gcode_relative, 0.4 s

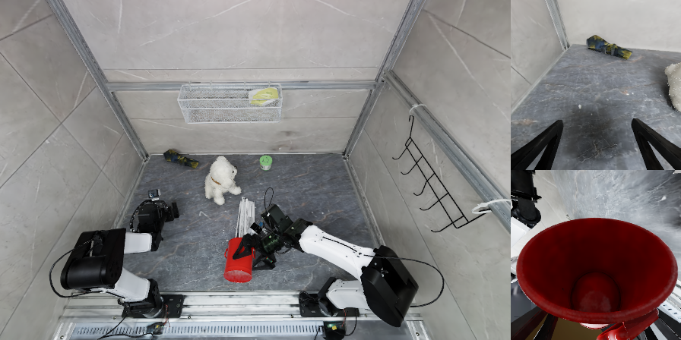R 107 -17 148, -35 79 -51, -16 -58 -80, 90. L 375 352 70, 88 17 -45, 19 -98 0, 94. Camera -122 -55 891, 65 0 -76, 0 -100 -1

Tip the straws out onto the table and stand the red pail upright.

T1 G91 G1 X13.7 Y-1.5 Z3.2 A-1.4 B-15.7 C0.3 S48.7
